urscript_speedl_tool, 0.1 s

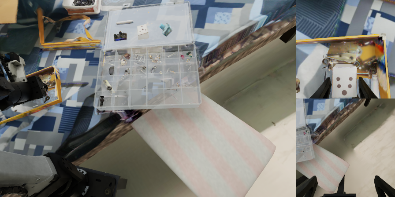R 307 234 165, 9 88 46, 98 1 -21, 93. L -421 530 281, -15 85 50, 95 -1 30, 47. Camera 559, -9 91 40, 99 10 0

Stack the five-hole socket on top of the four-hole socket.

speedl(in_tool([0.000, 0.000, 0.000, 0.00, 0.00, 0.00]), a=5) # right
rq_move(0) # right
speedl(in_tool([0.000, -0.003, -0.003, 0.00, 0.00, 0.00]), a=5) # left
rq_move(126) # left
